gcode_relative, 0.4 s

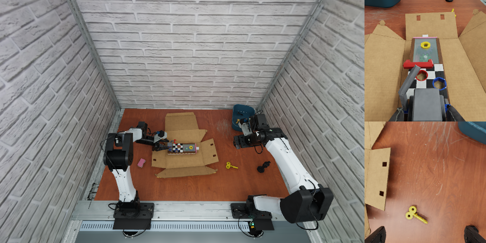R 300 -271 203, 41 8 -91, 18 -98 0, 85. L 351 150 87, 4 -90 -42, -100 -4 -2, 42. Camera -124 64 901, 63 -1 -78, 0 -100 1

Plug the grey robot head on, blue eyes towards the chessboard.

T1 G91 G1 X0.0 Y0.0 Z0.0 A0.0 B0.0 C0.0 S85.0
T2 G91 G1 X-0.4 Y-0.2 Z-0.7 A0.0 B0.0 C0.0 S42.1
